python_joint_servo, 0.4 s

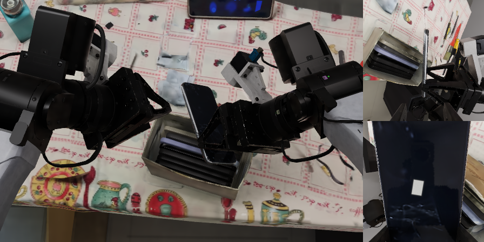R joints 20 85 61 -54 -45 13, 232 -20 148, -9 72 -69, 17 -67 -72, 68. L joints -16 73 74 -67 31 -44, 243 74 234, 21 -58 -79, 30 -73 62, 41. Camera 2 -2 861, 35 5 -94, 2 -100 -5
right.servo_j([0.341, 1.488, 1.073, -0.940, -0.782, 0.220])
right.gripper.move(0.068)
left.servo_j([-0.273, 1.268, 1.284, -1.167, 0.534, -0.766])
left.gripper.move(0.041)

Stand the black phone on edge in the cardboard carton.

right.servo_j([0.350, 1.489, 1.106, -0.931, -0.847, 0.216])
right.gripper.move(0.028)
left.servo_j([-0.271, 1.268, 1.263, -1.127, 0.546, -0.754])
left.gripper.move(0.042)
